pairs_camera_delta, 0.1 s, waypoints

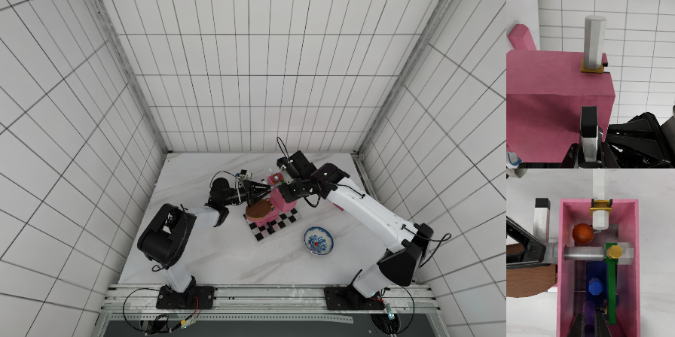R 125 87 758, -22 23 95, 89 -35 29, 10. L 56 81 793, 97 -20 11, -5 -67 -74, 17. Camera 882, 0 -64 -76

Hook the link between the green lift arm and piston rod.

R: position x=+4 y=+0 z=+1 rotation rx=-0.2 ry=-0.2 rz=-0.2 grip=-10 | L: position x=+0 y=+0 z=+0 rotation rx=-0.5 ry=-0.2 rz=+0.1 grip=-17
